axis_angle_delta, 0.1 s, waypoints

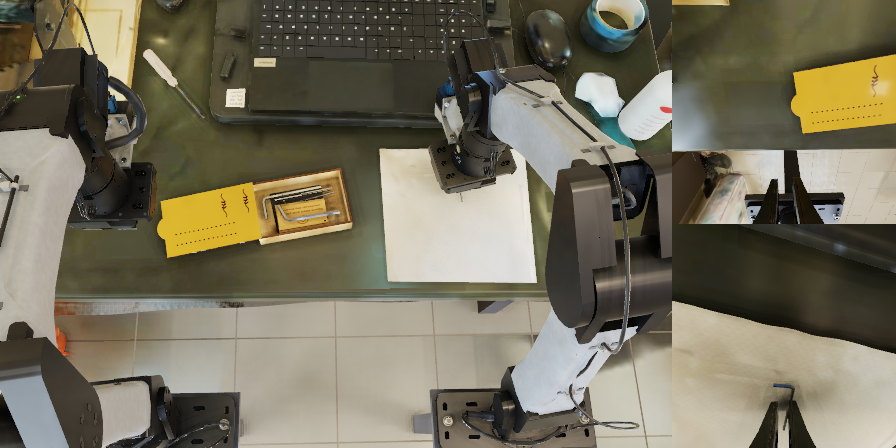R 326 -181 -3, -1 0 -100, 23 -97 0, 9. L 239 251 104, -1 0 -100, 1 -100 0, 12. Camera -7 23 823, 31 -3 -95, -2 -100 3

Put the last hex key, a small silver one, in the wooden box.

right position: 0.7 0.3 3.5; rotation: 0.18 -0.98 0.13 4.6; gripper: 0.0
left position: 0.0 0.1 0.0; rotation: 0.66 0.70 -0.26 0.4; gripper: 1.1
